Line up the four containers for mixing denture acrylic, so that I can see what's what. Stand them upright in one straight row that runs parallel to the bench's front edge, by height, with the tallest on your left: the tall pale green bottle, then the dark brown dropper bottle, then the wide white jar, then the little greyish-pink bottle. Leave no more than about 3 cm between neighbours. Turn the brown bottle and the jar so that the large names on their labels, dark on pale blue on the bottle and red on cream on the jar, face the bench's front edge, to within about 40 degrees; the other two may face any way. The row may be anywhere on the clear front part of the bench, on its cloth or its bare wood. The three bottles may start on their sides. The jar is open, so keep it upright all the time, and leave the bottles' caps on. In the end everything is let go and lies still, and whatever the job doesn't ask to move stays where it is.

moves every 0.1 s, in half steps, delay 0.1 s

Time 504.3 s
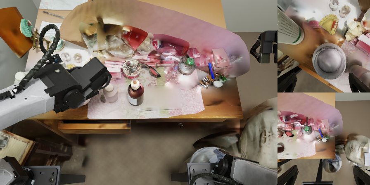C567 R583606318501588548600499499093 L451658313472587542586503550090

L506528531505504495500
L506524529505504495500
L505520525504502497500
L503518523504502497500
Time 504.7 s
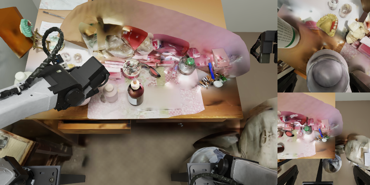C567 R583606318501588548600499499093 L451663316474587542587502550090

L504512519
L504512517
L504514517
L502516516
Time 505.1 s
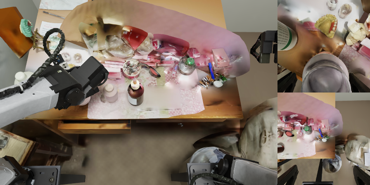C567 R583606318501588548600499499093 L451665318474587543587501549090

L500514516
L502508514
L504504513
L505504509502502498491
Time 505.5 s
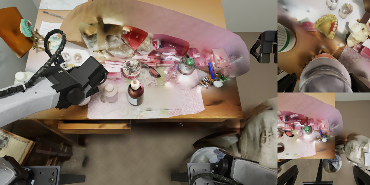C567 R583606318501588548600499499093 L450667319474587543587501549090

L503502508502502498491
L503504508502502498495
L501502506
L501502504
